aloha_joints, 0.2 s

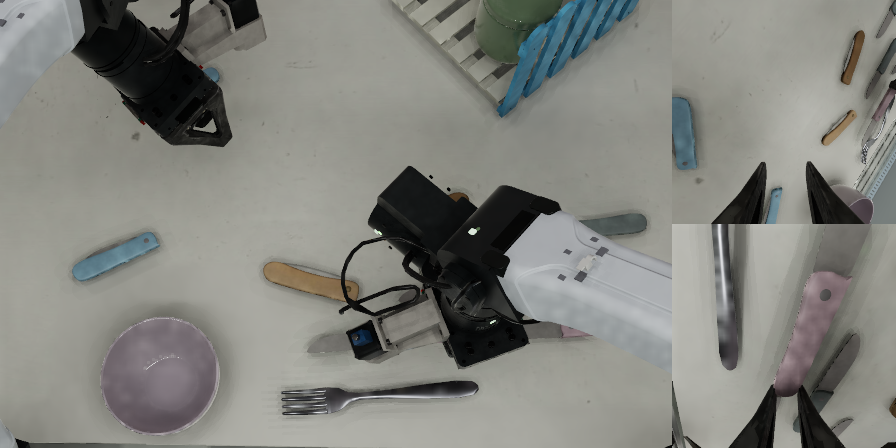R joints 47 94 54 -53 1 -62, 174 -118 30, -1 -4 -100, 94 35 -2, 20. L joints -15 115 95 -69 26 32, 354 130 101, -10 -44 -89, -72 -59 37, 36. Camera -2 -3 853, 32 1 -95, 1 -100 -1
[-0.267, 2.006, 1.665, -1.205, 0.457, 0.554, 0.38, 0.815, 1.634, 0.951, -0.918, 0.026, -1.082, 0.21]

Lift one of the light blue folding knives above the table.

[-0.243, 2.087, 1.735, -1.237, 0.277, 0.590, 0.38, 0.815, 1.655, 0.928, -0.876, 0.017, -1.085, 0.00]
